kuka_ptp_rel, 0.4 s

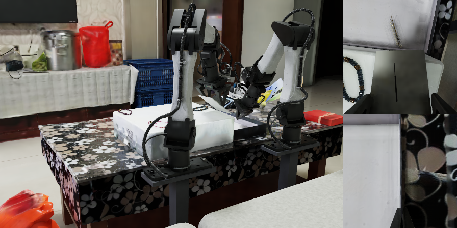R joints -11 90 36 -4 -8 -12, 338 -269 32, 55 4 -83, 6 -100 -1, 2. L joints -49 98 83 -62 8 30, 224 -57 152, 4 -25 -97, -98 -18 1, 72. Camera -813 697 447, 85 -46 -26, -48 -88 0

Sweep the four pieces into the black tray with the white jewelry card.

R: PTP_REL {A1 -0.05, A2 0.16, A3 0.16, A4 -0.01, A5 -0.03, A6 -0.04}
R: GRIP(0.0)
L: PTP_REL {A1 1.23, A2 -1.60, A3 6.91, A4 -11.16, A5 -1.07, A6 1.72}
L: GRIP(54.7)
